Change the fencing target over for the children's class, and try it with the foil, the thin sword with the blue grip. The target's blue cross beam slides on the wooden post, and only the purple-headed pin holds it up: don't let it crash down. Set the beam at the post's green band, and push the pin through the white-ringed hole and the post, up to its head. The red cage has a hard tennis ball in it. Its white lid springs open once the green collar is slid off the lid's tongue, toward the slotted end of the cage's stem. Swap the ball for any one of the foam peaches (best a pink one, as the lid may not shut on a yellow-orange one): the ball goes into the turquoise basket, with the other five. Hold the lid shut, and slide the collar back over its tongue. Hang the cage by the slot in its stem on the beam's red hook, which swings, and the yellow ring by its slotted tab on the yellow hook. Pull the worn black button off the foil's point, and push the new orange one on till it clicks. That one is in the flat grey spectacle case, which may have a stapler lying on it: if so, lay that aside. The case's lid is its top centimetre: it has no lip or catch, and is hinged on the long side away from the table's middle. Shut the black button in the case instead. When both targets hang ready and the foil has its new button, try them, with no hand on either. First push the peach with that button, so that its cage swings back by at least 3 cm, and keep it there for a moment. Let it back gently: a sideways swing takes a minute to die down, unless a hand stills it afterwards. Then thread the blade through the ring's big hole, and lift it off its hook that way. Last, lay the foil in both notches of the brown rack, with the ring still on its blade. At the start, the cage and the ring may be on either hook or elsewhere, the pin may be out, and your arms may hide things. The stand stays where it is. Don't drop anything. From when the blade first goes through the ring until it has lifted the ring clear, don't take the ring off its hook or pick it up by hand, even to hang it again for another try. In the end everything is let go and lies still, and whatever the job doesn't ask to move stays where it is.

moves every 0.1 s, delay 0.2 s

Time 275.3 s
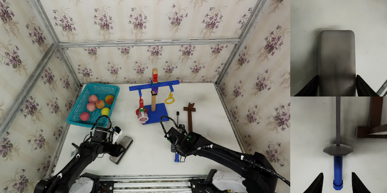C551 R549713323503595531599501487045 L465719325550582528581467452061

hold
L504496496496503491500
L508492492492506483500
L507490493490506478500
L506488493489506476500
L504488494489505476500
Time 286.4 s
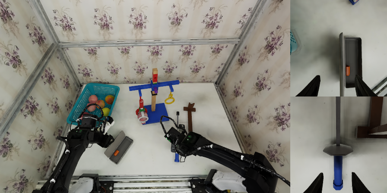C551 R549713323503595531599501487045 L452700331533589532583489445057

L511504483499532526500
L508508486498533527500
L506512488498533527500
L504514490498533527500
L502514492499534527500
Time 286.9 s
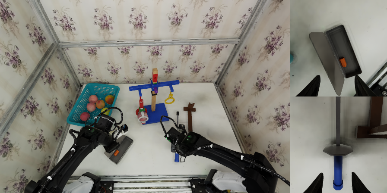C551 R549713323503595531599501487045 L460700324518596521554508416057

L500514494499534527500
L499515495499534527500
L497516497499535527500
L496517498499535527500
L494518498499535527500
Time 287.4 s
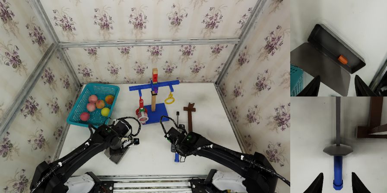C551 R549713323503595531599501487045 L465706320497598517508517402057

L492520498499535527500
L490522497499532525500
L488525496498529524500
L486525494496522520500
L485524493495517517500
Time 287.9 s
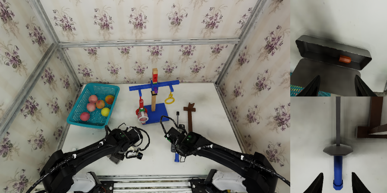C551 R549713323503595531599501487045 L466712319478595523462513409057

L486517494496510512500
L489512496497506508500
L491507497498504506500
L491507497498502506500
L490507496497502506500
